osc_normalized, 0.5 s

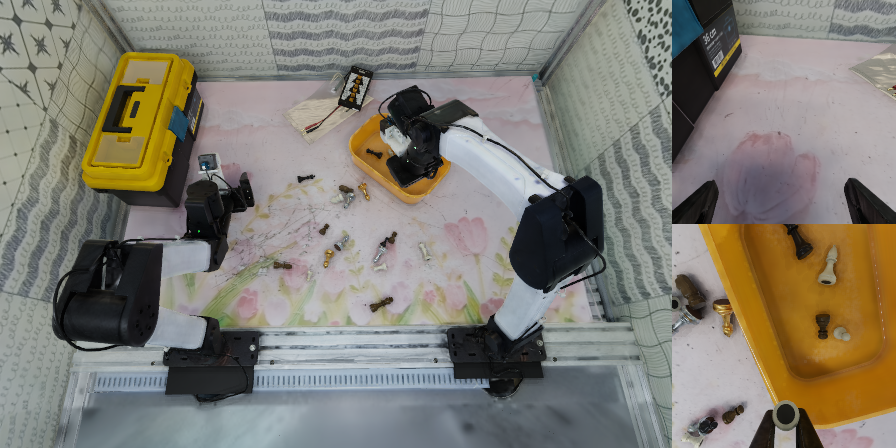R 356 -127 112, 15 6 -99, 49 -87 2, 12. L 378 293 76, 89 7 -44, 8 -100 0, 84. Camera -36 24 838, 36 1 -93, -1 -100 -2

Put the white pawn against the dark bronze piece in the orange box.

[0.326, -0.074, -0.151, 0.076, -0.111, -0.137, 1.00, 0.000, 0.000, 0.000, 0.000, 0.000, 0.000, -1.00]
